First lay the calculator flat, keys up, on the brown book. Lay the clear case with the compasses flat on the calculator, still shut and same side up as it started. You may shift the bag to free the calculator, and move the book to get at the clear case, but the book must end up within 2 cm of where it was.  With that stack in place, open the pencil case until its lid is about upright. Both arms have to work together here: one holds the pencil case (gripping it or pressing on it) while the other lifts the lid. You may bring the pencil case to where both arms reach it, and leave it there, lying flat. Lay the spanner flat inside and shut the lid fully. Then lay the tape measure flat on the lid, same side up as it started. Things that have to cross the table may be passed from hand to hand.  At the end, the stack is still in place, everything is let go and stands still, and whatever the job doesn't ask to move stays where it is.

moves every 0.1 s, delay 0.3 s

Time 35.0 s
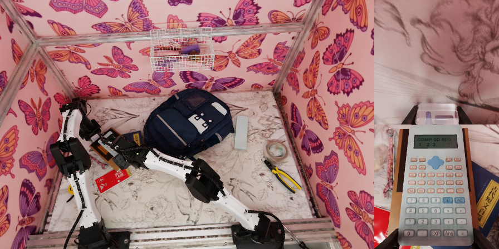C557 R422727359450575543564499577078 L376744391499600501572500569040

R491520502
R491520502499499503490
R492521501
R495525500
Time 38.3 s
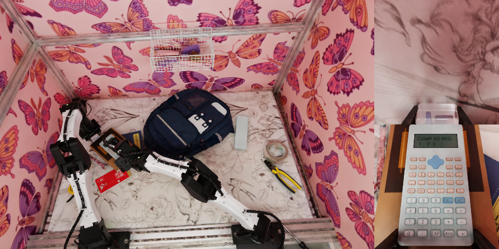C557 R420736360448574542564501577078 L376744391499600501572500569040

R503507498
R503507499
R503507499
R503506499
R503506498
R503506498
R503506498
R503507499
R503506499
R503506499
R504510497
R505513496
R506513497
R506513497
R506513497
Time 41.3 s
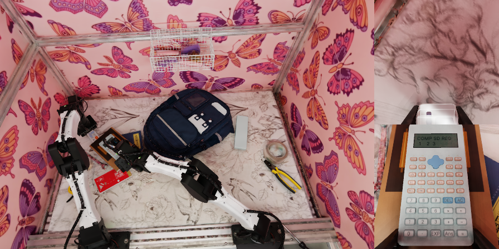C557 R420736360447573543564501577078 L366743400486598516573499568040

R505513496498500497490 L475500520508499508500
R505513496498500497490 L476500518507498508500
R506513496498501497490 L478500516507498507500
R506513496497501497490 L480500514506499507500
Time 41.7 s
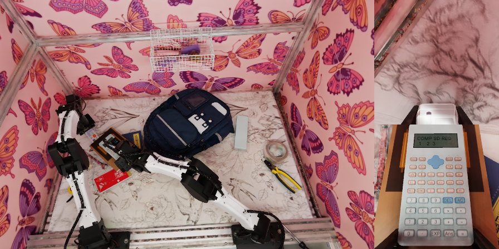C557 R420736360447573543564501577078 L363743403483597520573499568040

R506513496497501497490 L482500511505499506500
R506513497498501497490 L482501511505499506500
R506513497497501497490 L482500511505498506500
R506513497497501498490 L483501510505498506500
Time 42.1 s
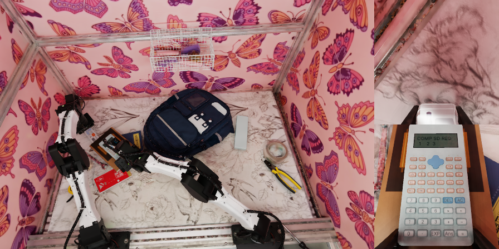C557 R420736360447573543564501577078 L361743404482596521573499568040

R506513497497501497490 L483501510505498506500
R506513496497501497490 L488501508504499504500
R506513496497501497490 L495503504
R506513496497501497490 L503505501
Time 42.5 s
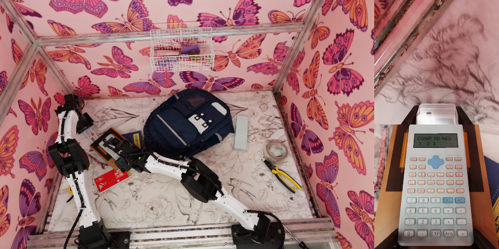C557 R420736360447573543564501577078 L359743406479595523573500569040

R506513496497501497490 L506505499
R506513496497501497490 L506505499
R506513496497501497490 L506505499
R506513496497501497490 L505504498
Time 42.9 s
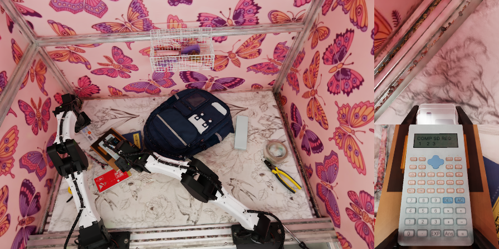C557 R420736360447573543564501577078 L355742407475593526572500570040

R506513496497501497490 L504504498
R506513496497501497490 L503504497
R506513496497501497490 L503503497
R506513496497501497490 L503503497
R506513496497501497490 L503500498
R506513497497501497490 L502500498
R506513497497501497490 L502500498
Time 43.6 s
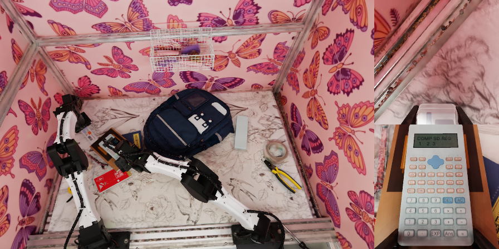C557 R420736360447573543564501577078 L355743407475593526572500570040

R506513496497501497490 L502500498
R506513496497501497490 L502500498
R506513496497501497490 L502499499
R506513496497501497490 L502498500
R506513496497501497490 L501498501
R506513496497501497490 L501498501
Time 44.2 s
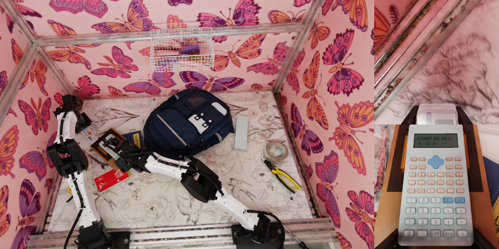C557 R420736360447573543564501577078 L356744407476594525572500569040

R506513497497501497490 L501498501
R506513497497501497490 L501498501
R503508498497501497490 L501498501
R500502499497501497490 L500498501
R500503499498501498517 L501498501
R501503499498501498517 L500498501
R501503500499501500513 L500498501
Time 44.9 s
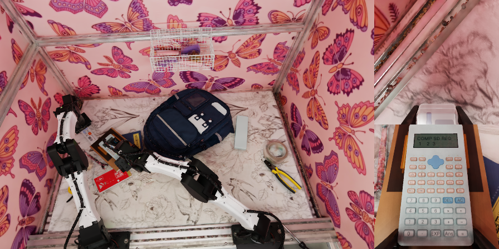C557 R420736360447573543564501577078 L356744406476594524572500569040

R503503502 L500498501
R503503502 L500498501
R503503502 L500498502
R504492501 L500486500
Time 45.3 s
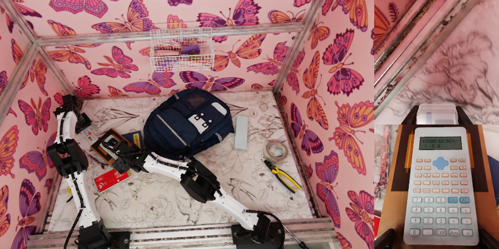C557 R419736359448575542563500578093 L356744406476594524572500569040

R506481500 L500475499
R511470497 L500463497
R516459493 L500456496
R523449489 L503457488
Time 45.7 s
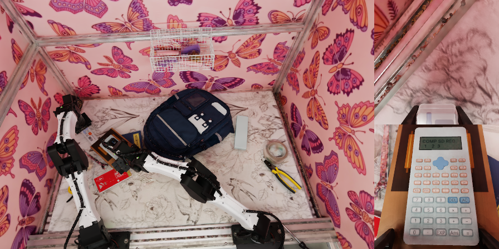C557 R419736359448575542563500578093 L356743406477594524572500569040

R526438488501502504500 L505461482
R522433490504502507500 L507467478
R501419502509501515500 L504463486
R489419510511501518500 L501461495505500502500
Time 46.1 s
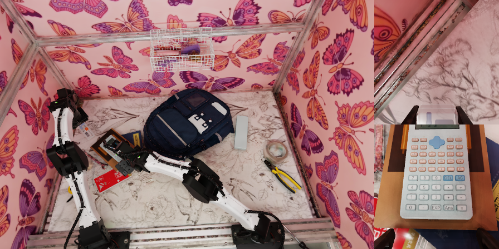C557 R427738355457582537563498578093 L357733406476594525572500569040

R479425515512501520500 L499466500506500502500
R477427516513501520500 L498473500505500502500
R477425517513502521500 L498474500505499502500
R476424518513501521500 L498474500505499502500
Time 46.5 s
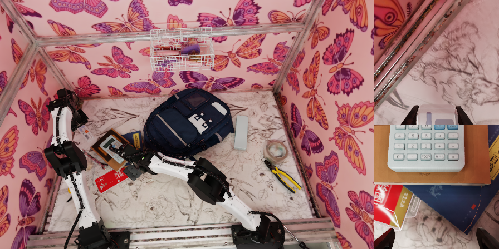C557 R436738350464587532563497578093 L359731401478595521572502569040

R476426518513501521500 L498476500505499502500
R477433517513501519500 L498481501504500502500
R487442511511501516500 L499485498
R496455505508501512500 L500491496
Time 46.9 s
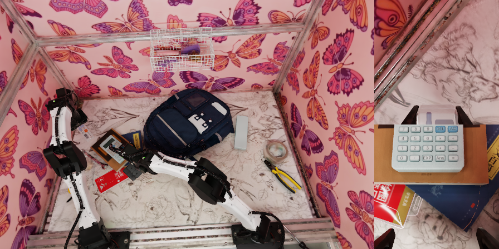C557 R436735350462586533563498578093 L359728401478595522572501569040

R502471501506501508500 L501495495
R504483499504501505500 L500496497
R503490499503501504500 L499498500
R502492499503501504500
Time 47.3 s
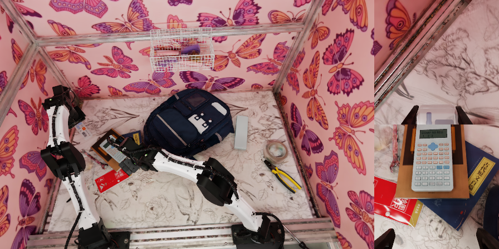C557 R434720351452579538563501578093 L359722400477594525572500569040

R501489500503501504500 L499502500
R500486501504501505500 L499502500
R500485501504501505500 L499502500
R501487500504500505500 L499502500
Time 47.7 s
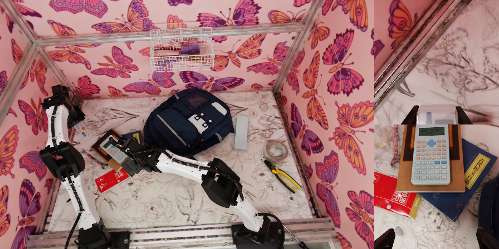C557 R437719350452579538563501577093 L359721400477594525572500569040

R499488502504500505500 L499502501
R496490503503500504500 L499501501
R493491504503500504500
R493492504503500504500
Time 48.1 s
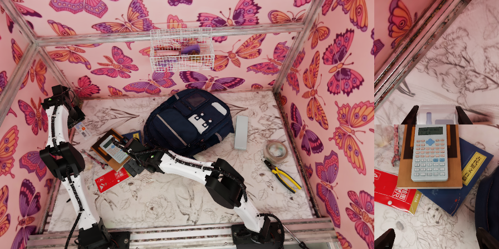C557 R440717349452579539564501577093 L359721399477594525572500569040

R493492504503500504500
R493492504503500504500
R494493504503500504500
R495494503503500503500
R497496502
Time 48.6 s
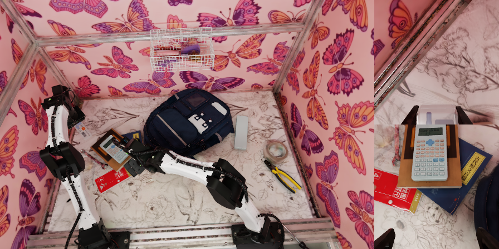C557 R440716349451578539564501577093 L359721400476594525572500569040

R499498501
hold
hold
R501501499
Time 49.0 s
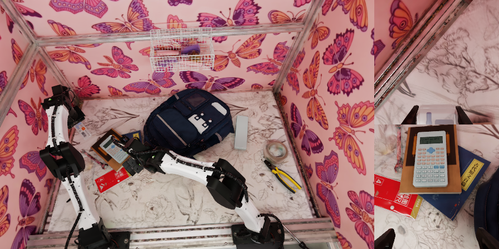C557 R438715350449575541564501577093 L359721400476594525572500569040

R501501499
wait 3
L500502500
L500502500
R515501502499504499486 L511503494500499499500
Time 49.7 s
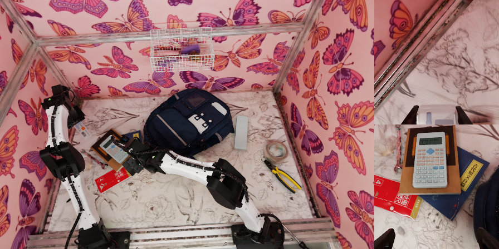C557 R438715350449575541564501577093 L359720400476594525572500569040

R528501504499507499486 L522504488500498498500
R539501506499511500492 L532503480499497498500
R542497511499513501500 L535491482503496499500
R542497513499515502500 L534484485506495500500
R540498512499515502500 L532485484506494500500
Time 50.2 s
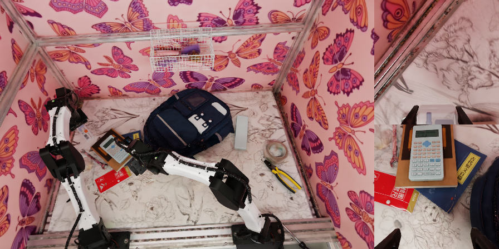C557 R444716349452577542566500576079 L363725397478595521572502569040

R541501510499515502500 L531490482505493499500
R541503510499514501500 L531495480504493498500
R541503510499515501500 L531497478503493498500
R541502511499515501500 L532497478502493498500
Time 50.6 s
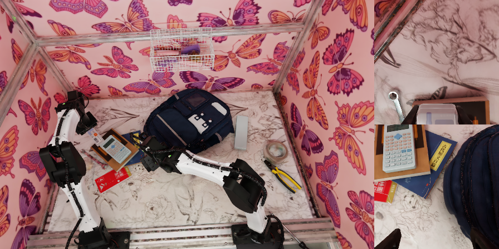C557 R458715352458577547575500566079 L376724392478595522571500570040

R542502510499515501500 L532497478502493499500
R543503510498514501500 L533498477502493499500
R543504510498514500500 L524506480502493499500
R543505509498514500500 L515513484501494499500
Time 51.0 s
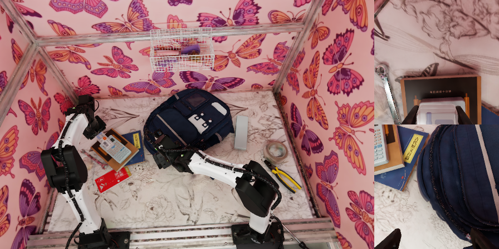C557 R472715355465578552583501555079 L387724386479595522568498573040

R543506508498514499500 L504517490501495499500
R544507507498514499500 L499519494501496500500
R544507507497514499500 L497516496501497500500
R545507506497514499500 L496515496
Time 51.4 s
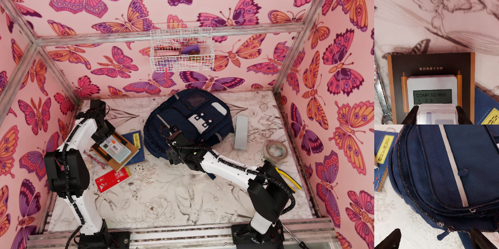C557 R486714359472578556590502543079 L397727382480595523566496575040

R545508506496514498500 L496515495
R546509504496514498500 L497517494
R546511504495514498500 L497514493
R547512503495514497500 L497512493498498500500
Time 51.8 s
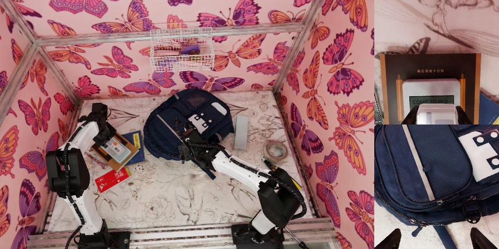C557 R500713363479577560595503530079 L397731382479595525565494576040

R547512503495514497500 L497511492497498500500
R546512502495513497500 L496511490496498500500
R546512501494513498500 L497511490496498500519
R546512502494512498500 L497511490496499500519
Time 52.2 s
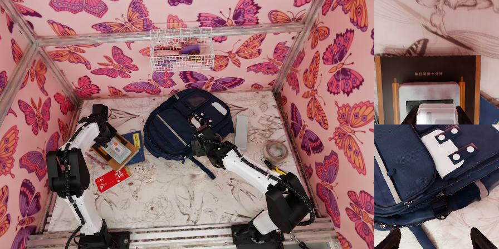C557 R515713366488578562599503516079 L397732383479594526565493576040

R545514502494512498500 L498509491496499501512
R544516501494510498500 L498507493497499501500
R542517500494509498500 L498504496
R541517501494508499500 L499504496
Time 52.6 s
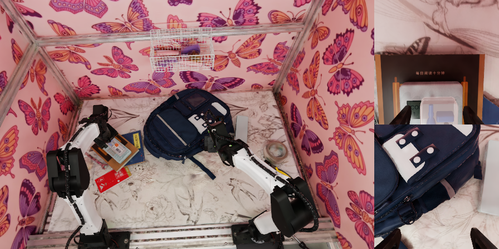C557 R530714369497578562600503501079 L397733382479595525564494576057

R539516502495506500500 L500494497
R538516503495506500500 L500484498
R534516505496504500500 L500473497
R531515506497504501500 L500461498
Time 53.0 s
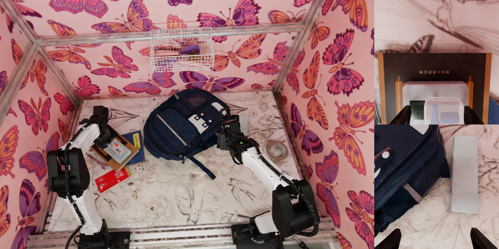C557 R545716371507580560599500487079 L397734381478595524564495577057

R517514505497501501500 L499456491501501499518
R505514503496499501500 L497452483500502498518
R496514502496497501500 L495457473498505496510
R494514501496497501500 L491464468496507494500
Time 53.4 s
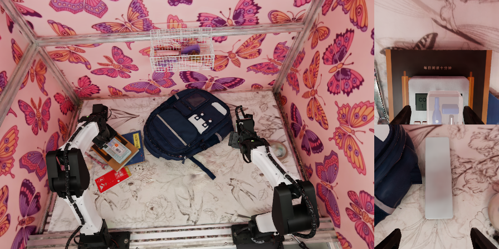C557 R559718373513580558597500478079 L397731379479595521564498577062

R494514501496497501500 L490473463493509493500
R495515500496498501500 L491481458491511492500
R495513500496498501500 L494486455490512491500
R496508499497498501500 L496487455490512490500
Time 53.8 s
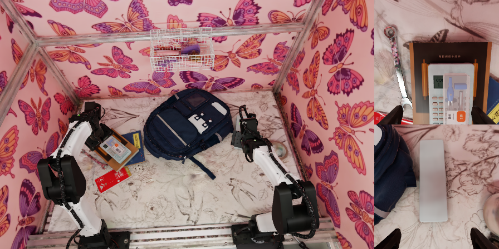C557 R560718374514580559597500477079 L394721373481596518565499576075

R497502500 L499487468494510492500
L501488472495509493500
L502489474495509493500
L500489474496508493500
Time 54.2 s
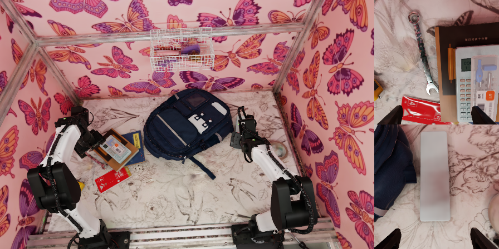C557 R559721374512582556598500479079 L390718360488599509570502571075

L500489477497507494500
L501489480498506494500
L503489483498506495500
L503490484498505495500
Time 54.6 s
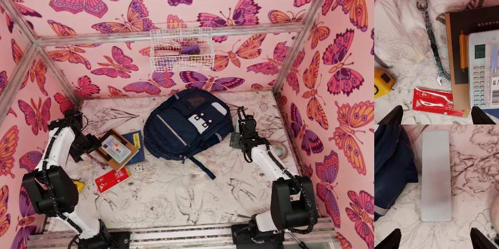C557 R559721374512582556598500480079 L388717354492600505574503567075

L503491485498504495500
L503491485499504495500
L502491485499504495500
L503490486499503495500
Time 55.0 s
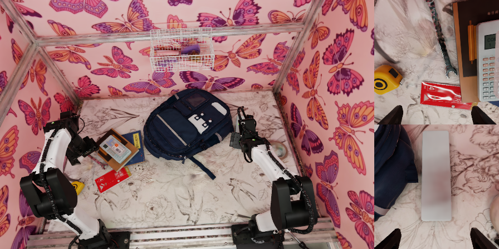C557 R559721374512582556598500480079 L388716350495600502577503564075

L504490490500503496500
L505491492501502496500
L505491494502502497500
L505491495502501497500
